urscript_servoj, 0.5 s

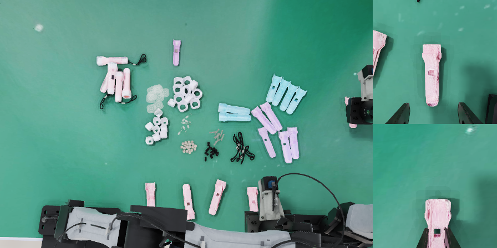R joints -20 93 45 -20 -8 -20, 320 -404 31, 40 0 -92, 2 -100 1, 18. L joints -94 135 114 -73 -20 -98, 26 -133 57, 34 4 -94, 7 -100 -2, 55. Camera 17 39 819, 30 2 -95, 3 -100 -1
servoj([-0.3545, 1.6254, 0.7832, -0.3412, -0.1357, -0.3498]) # right
rq_move(205) # right
servoj([-1.6390, 2.3492, 1.9881, -1.2744, -0.3462, -1.7183]) # left
rq_move(103) # left

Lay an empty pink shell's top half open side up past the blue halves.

servoj([-0.3665, 1.6359, 0.7665, -0.3378, -0.1429, -0.3502]) # right
rq_move(244) # right
rq_move(102) # left
